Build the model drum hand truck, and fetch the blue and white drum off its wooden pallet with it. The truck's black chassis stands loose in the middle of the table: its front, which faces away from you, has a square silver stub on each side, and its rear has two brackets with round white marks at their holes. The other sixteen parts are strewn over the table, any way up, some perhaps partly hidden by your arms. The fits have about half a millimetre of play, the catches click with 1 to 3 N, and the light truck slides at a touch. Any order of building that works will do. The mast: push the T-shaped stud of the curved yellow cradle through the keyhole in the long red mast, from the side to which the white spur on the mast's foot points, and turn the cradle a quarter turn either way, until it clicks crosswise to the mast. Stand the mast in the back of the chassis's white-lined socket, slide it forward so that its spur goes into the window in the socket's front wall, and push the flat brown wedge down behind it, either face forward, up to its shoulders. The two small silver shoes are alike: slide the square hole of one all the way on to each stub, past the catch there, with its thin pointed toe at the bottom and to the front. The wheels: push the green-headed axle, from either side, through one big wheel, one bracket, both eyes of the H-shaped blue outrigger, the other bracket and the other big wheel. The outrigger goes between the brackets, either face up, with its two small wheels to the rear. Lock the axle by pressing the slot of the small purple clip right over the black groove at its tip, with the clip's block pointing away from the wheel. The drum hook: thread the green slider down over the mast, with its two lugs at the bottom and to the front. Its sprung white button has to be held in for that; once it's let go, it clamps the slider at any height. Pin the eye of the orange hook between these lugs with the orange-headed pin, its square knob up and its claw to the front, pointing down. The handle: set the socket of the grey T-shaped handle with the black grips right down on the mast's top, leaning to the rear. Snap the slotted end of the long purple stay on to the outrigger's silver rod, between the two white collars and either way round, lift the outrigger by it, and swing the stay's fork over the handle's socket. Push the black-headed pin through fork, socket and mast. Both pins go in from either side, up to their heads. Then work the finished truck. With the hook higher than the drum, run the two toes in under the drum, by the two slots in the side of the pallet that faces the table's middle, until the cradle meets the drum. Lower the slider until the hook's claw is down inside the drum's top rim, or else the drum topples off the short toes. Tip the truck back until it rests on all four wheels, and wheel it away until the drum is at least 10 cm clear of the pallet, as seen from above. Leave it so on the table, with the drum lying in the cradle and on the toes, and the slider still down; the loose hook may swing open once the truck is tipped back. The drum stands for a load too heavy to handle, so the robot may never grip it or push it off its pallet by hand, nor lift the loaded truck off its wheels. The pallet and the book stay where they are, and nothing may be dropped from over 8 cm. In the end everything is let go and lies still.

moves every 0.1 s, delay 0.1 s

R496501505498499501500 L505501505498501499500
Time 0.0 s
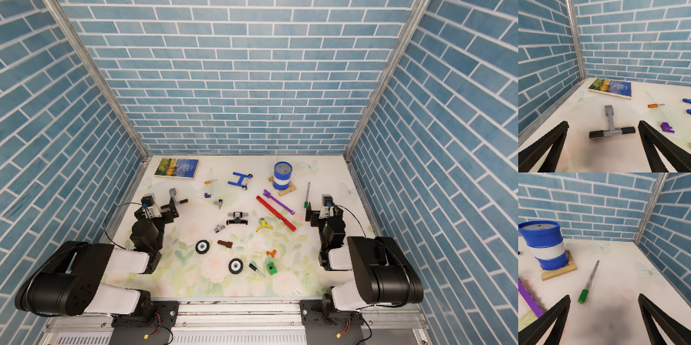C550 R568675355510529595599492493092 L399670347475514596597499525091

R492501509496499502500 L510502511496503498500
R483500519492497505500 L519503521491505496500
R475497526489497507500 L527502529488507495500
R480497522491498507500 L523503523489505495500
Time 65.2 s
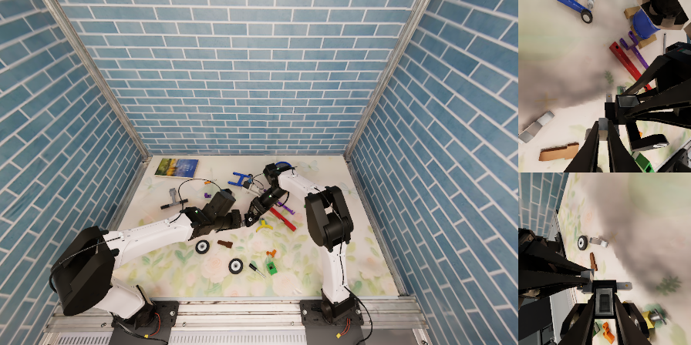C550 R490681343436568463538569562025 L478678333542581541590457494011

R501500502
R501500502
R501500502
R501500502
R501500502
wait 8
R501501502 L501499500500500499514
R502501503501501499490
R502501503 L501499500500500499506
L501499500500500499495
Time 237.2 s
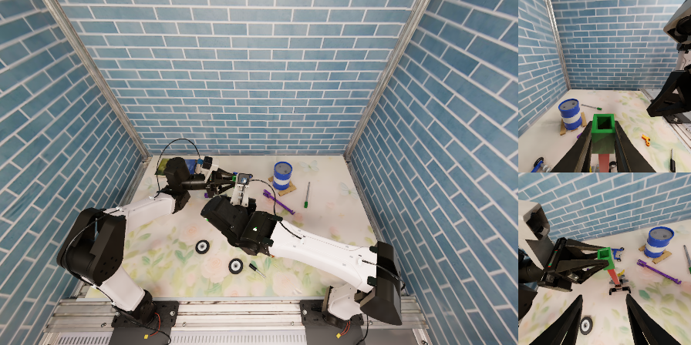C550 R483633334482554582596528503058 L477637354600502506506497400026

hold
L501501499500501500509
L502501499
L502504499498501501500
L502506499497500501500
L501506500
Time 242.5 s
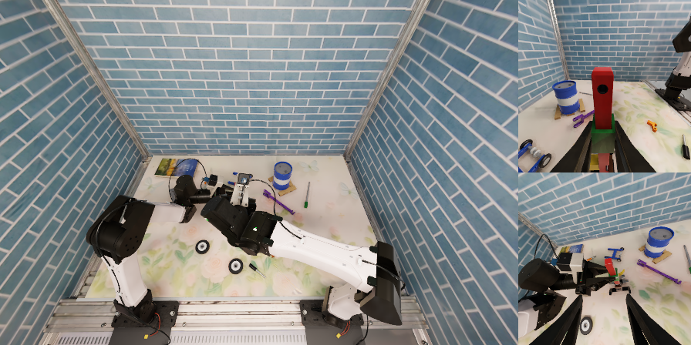C550 R483633334482554582596528503058 L477660354600503507507496400026

hold
hold
hold
R500500499 L500499500501500500514
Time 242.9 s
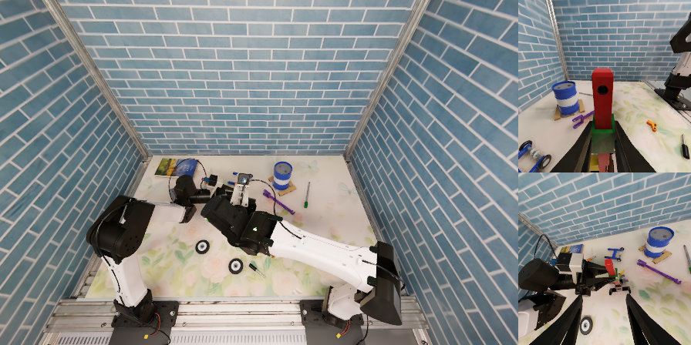C550 R483633334482554582596528503058 L477660354600503506506497400026

R499499498
hold
hold
hold
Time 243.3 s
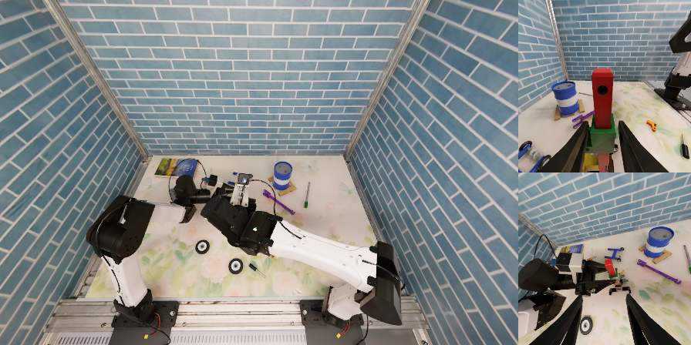C550 R483633334482554582596528503058 L477660354600503506506497400039

hold
hold
hold
hold
hold
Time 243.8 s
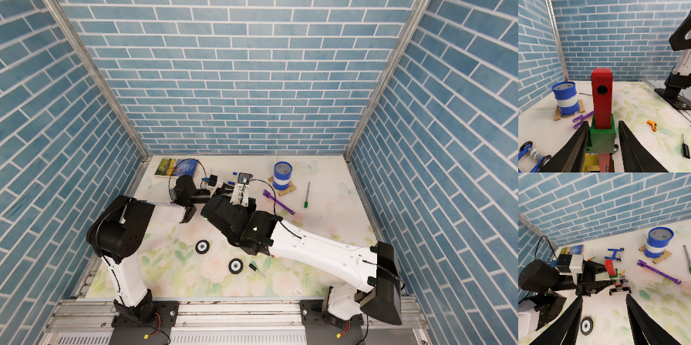C550 R483632334482554582596528503058 L477660354600503506506498400039

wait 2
L497499501
L494499501
R501501501 L487499500
R502502502 L480500500
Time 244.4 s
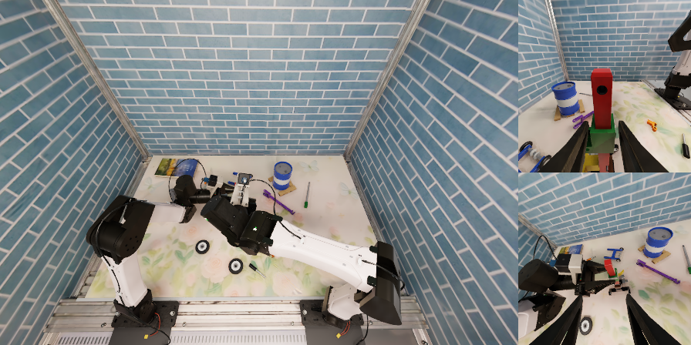C550 R483633334482554582596528502058 L477660354600503506506498400039

R504510503497500499500 L474501506500498501500
R506519503493499499500 L474503510500497501500
R511533504487499498500 L479504518499495503500
R515546503482499497500 L484506525498494504500
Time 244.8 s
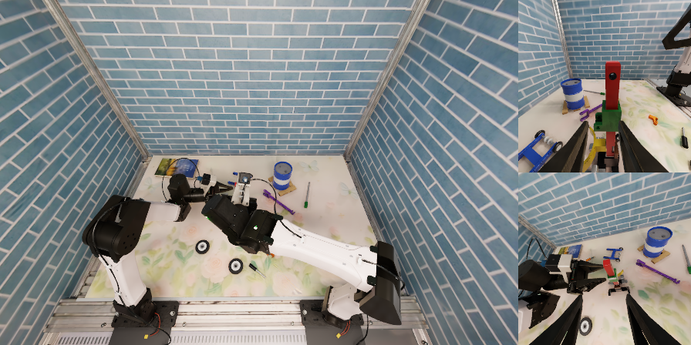C550 R485635336484557580596528500058 L468661358599504511511498401039

R513547499482499496500 L490506525498494504500
R514551495480498496500 L490510530498493505500
R515553493478499497500 L488518534496491506500
R515548493480499498500 L488520533495491506500
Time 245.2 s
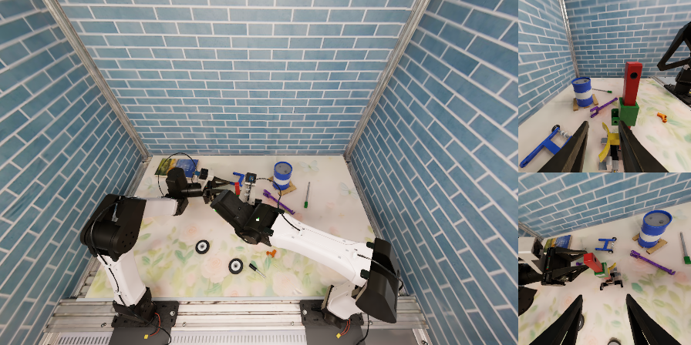C550 R491647338487570570597524494058 L466661366598508516516501401039

R517549490478500499494 L486523535494490508500
R518550487477500499494 L485524536494489509500
R515542487480500500500 L486521531494491508500
R518543484478502500500 L482525532494490509500
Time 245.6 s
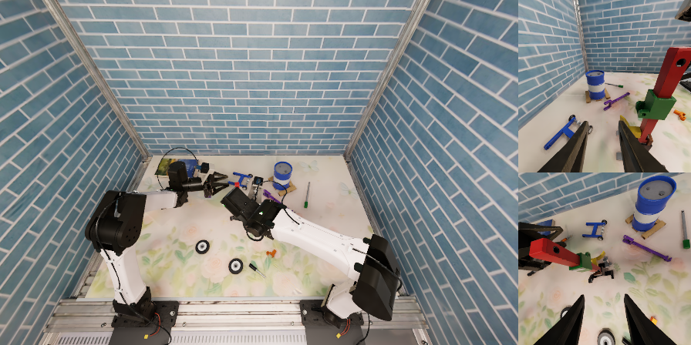C550 R496656338490580559597522487053 L463663375596514523524501403039

R520545481476503501500 L479528534493490511500
R516538483480502500500 L483525527494492509500
R519539480478503500494 L479527527493491511500
R519539476476504501494 L477530527492491512500
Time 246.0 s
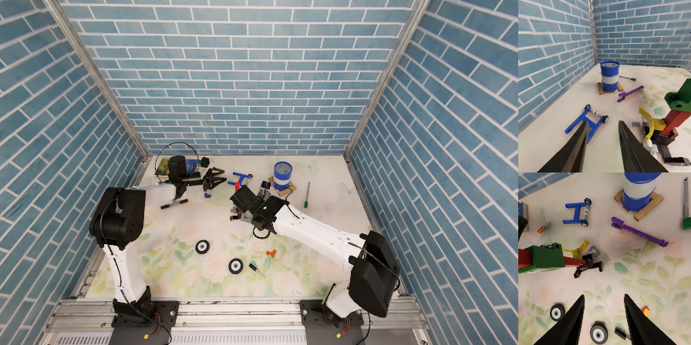C550 R501665335491589545596520480050 L458667383593522530531501405039

R516532478480503501500 L480526522493493510500
R519534476478505502500 L476529522492493512500
R519534472476505503500 L473532520491493514500
R522535468473507503495 L468535522491493516500
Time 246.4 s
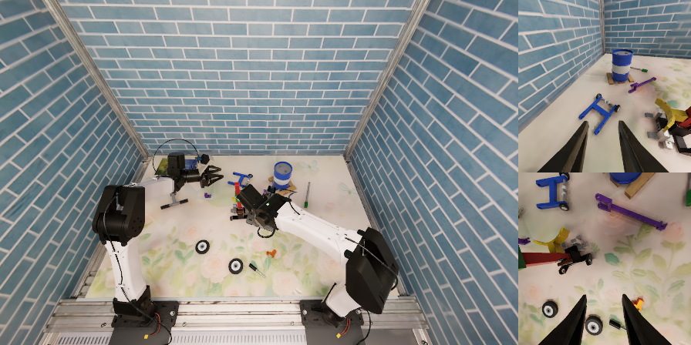C550 R506672332492595530594518471047 L452671391588532535537502407039

R524535466471509503495 L464536519490494518500
R521532462471510504495 L461538512488495518496
R519529460471510505500 L462538506487497519500
R517524460472510505495 L464537499486499518500
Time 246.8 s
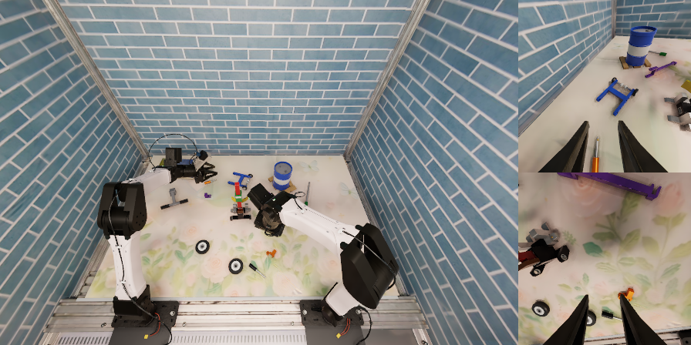C550 R513680326491599509589512457041 L441676398579548539542504409036

R514520462474510505500 L467535494486500516500
R511516466477508505500 L472531490487501513500
R509514468480507504500 L477527487488501511500
R508511471482506504500 L480523488489501509500
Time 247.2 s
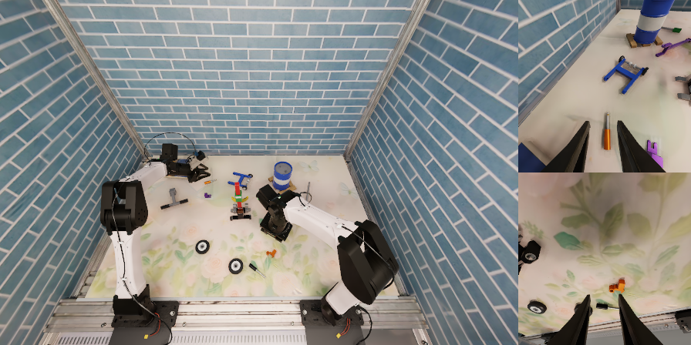C550 R516684320486599492584508446037 L432682398571562534541504409036

R507510472484505503500 L483520489490501507500
R507509474485505502500 L484518491491501506500
R506508476486504502500 L486517491491501505500
R506507478488503501500 L489515492492500504500
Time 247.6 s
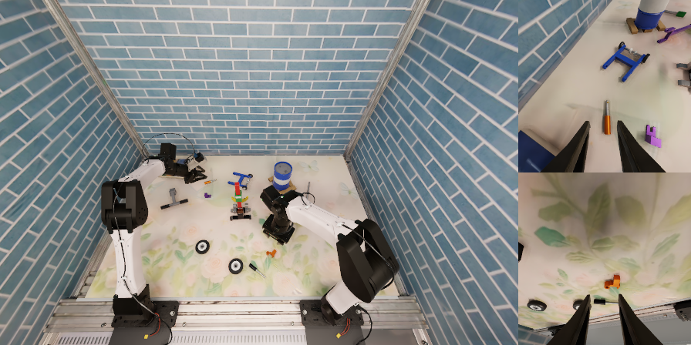C550 R517685317483598486581506442037 L429683398567567531539503408036

R506507478488503501500 L489514491493500503500
R506507477488503501500 L489513491493500503500
R506507478488504501500 L489512493493500503500
R506506480489503501500 L491511494494500502500
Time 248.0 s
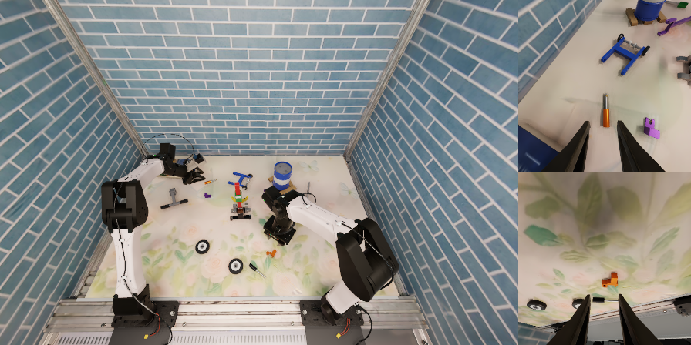C550 R518686316482597483580504440037 L427684397566570529539502408036

R505506481490502501500 L493511494494500501500
R505505482491501500500 L495511494494499501500
R504505482492501500500 L495510495494499500500
R504505483492500500500 L495509495495499500500
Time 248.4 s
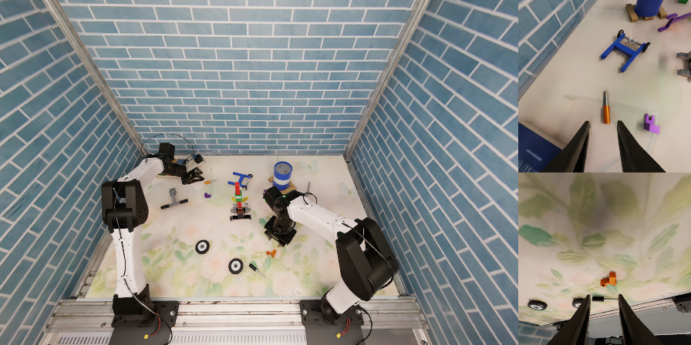C550 R518686315481596481579503439037 L427685396565571528538501408036

R504504486493500500500 L496509496495499500500
R502502492496500500500 L496508496496499500500
R501501496 L498505497497499500500
R500500498 L499502498
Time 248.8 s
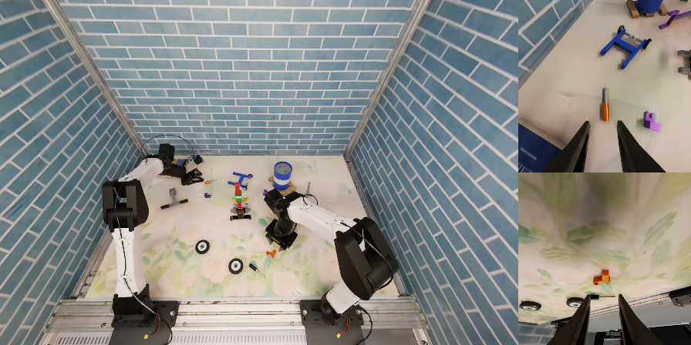C550 R519687312481595475579499438037 L425687396564572526539498408036

hold
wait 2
R499504500 L503504500
R499509500 L506508500
R498516499 L509515500
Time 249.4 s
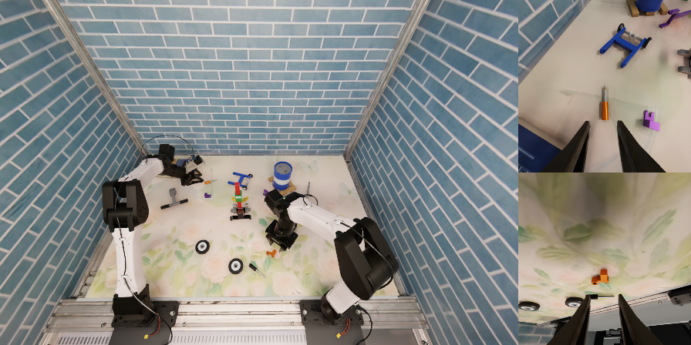C550 R520688311482595474579498438037 L425687396564572526539498408036

R497519501 L511520501
R496518503 L510521502499501499500
R495511505503500501500 L510516502
R494509505503500502500 L511514501
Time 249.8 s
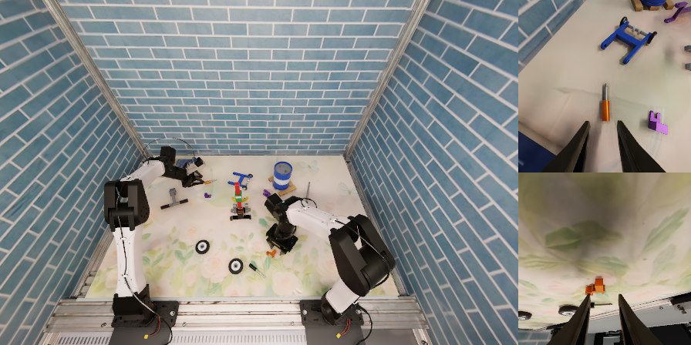C550 R520693310482595473579497438037 L426693396564573525540496408036

R495509504503500501500 L512508502
R495511502 L512507503
R495511502 L512509503
R495508503 L511510501
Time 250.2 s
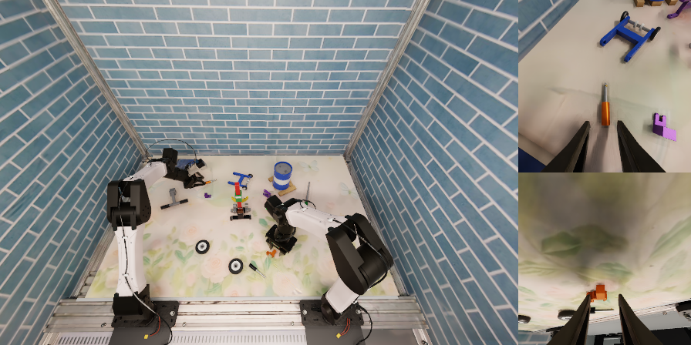C550 R520696310482595474579498438037 L427694396564572526540497408036

R496507503 L511511501
R496507502 L511511500
R496506502 L510509500
R497505502 L509508499
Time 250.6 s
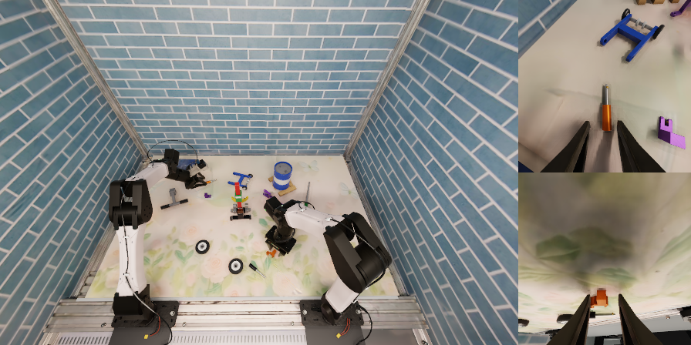C550 R519697310482595474579498438037 L428696397564572526540497408036

R497503503 L508507498
R497502502 L508506498
R497502502 L508506498
R497502502 L508506498
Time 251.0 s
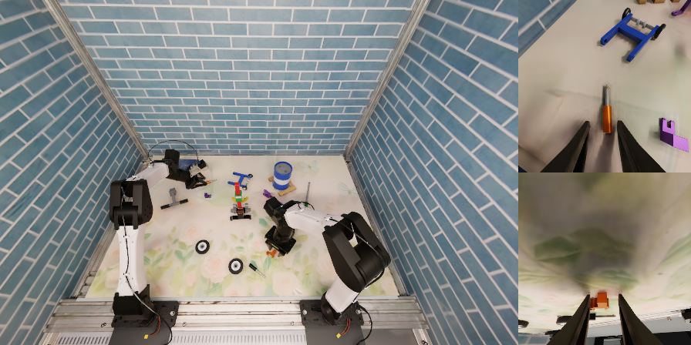C550 R519698310482595475579499438037 L428696397565572526539497408036

R498501501 L507505498
L504504499
L501502500
hold
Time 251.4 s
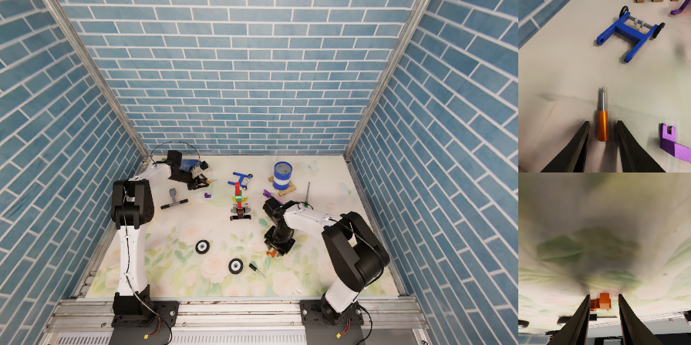C550 R518698310481595475579499438037 L430697397565572525539497408036

R500500500500500500463 L499499500500499500464
R500500500500500500463 L499499500500499500464
R500500500500500500486 L499500499500500500485
R500500500500499500490 L499500499500500501489
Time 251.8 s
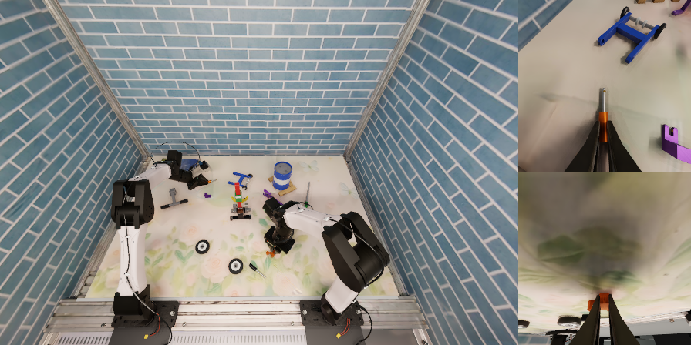C550 R518698311481595475579500438011 L430697397565572525539497408011

R500500500500499500490 L499500499500500501489
R500500500500500500490 L499500499500500501489
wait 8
R501496500 L499495499
R501492500 L499491499
R499484502500498502490 L500483498
R496477505501496504490 L501476497
R489474512504492509490 L504471495500501501490
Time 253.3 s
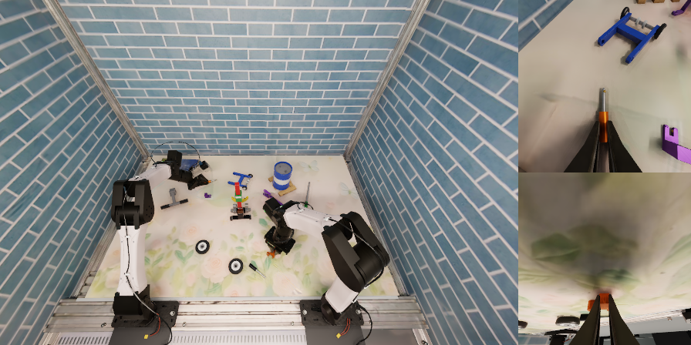C550 R518696310482595474580499440011 L430697396565572524539496408011

R484473517505488514490 L507467493501502500490
R480476520507485517490 L511464493503503500490
R479478522507482519490 L514463494504504499490
R478480523509481520490 L514463493505504499490
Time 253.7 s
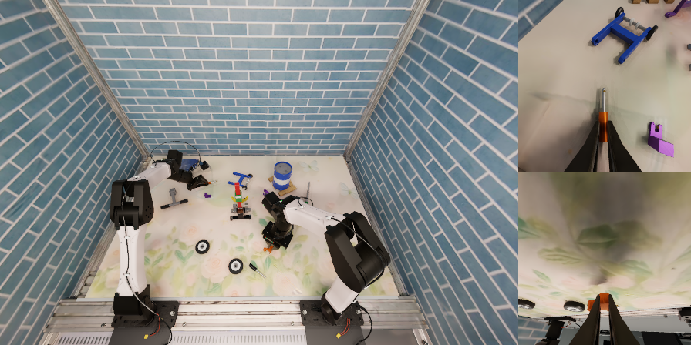C550 R514692314474593475586510450011 L431695394565573522538494408011

R477481525509480521490 L514466493505504499490
R477483525510480521490 L513467492504504499490
R477483527511480521490 L513467493505505499490
R477482527513480521490 L513467492505505499490
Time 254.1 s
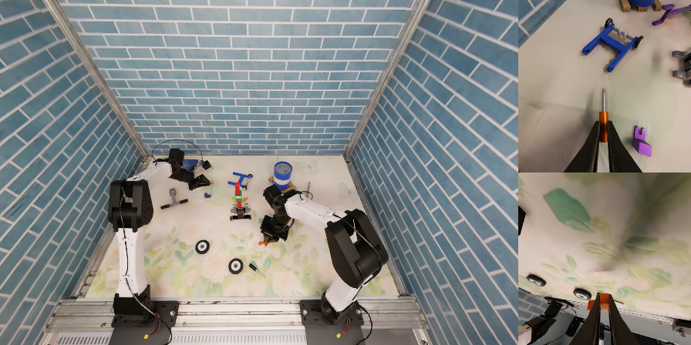C550 R509689320463590475590528467011 L435691391565573520536493407011

R477480528514480521490 L513467491505505499490
R478479528515480521490 L513466491505505498490
R479478529516480522490 L513466491505504498490
R480478529517481522490 L513467490505504498490
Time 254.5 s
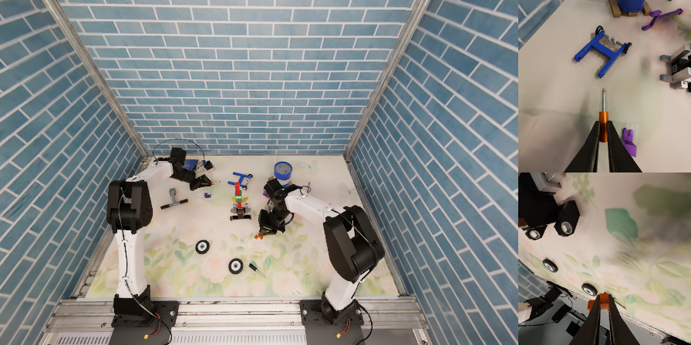C550 R504686327453585476588545488011 L438688388565574518533493406011

R480477529518481521490 L514467490505505498490
R481476528519481521490 L514467490505505498490
R481474529520481521490 L514467490505505498490
R483474529520482521490 L513468489505505498490
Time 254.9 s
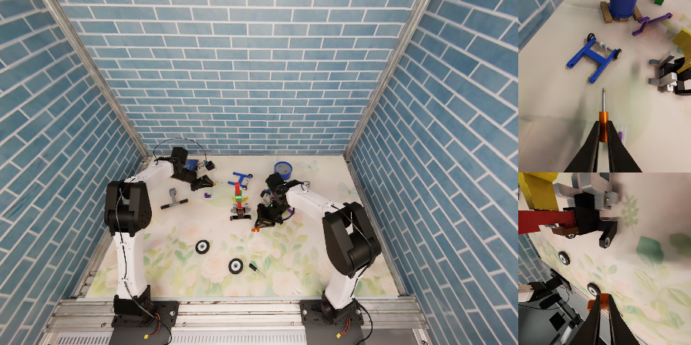C550 R499682334444580479580559509011 L441685385566574515530493405011

R483474529521482521490 L513467489505505498490
R484473528522483521490 L513468488505505497490
R485473528522483520490 L513468488505505497490
R486471528523483520490 L513469487505505497490
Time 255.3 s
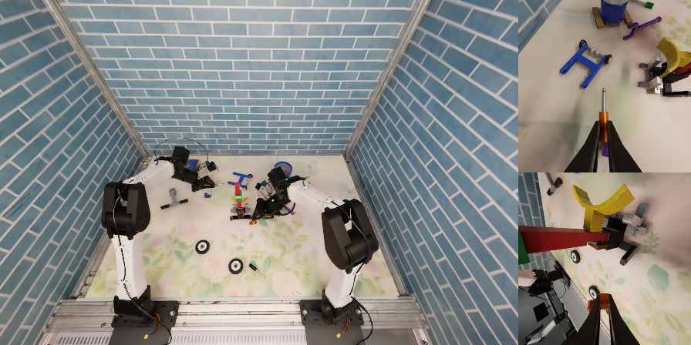C550 R496678340435574481567567531011 L444682381566574514527494404011

R487470528524483520490 L513468488505505497490
R489470527524484520490 L513468487505505497490
R490470526524484520490 L513468487504505497490
R490470526525484520490 L513469486504505497490
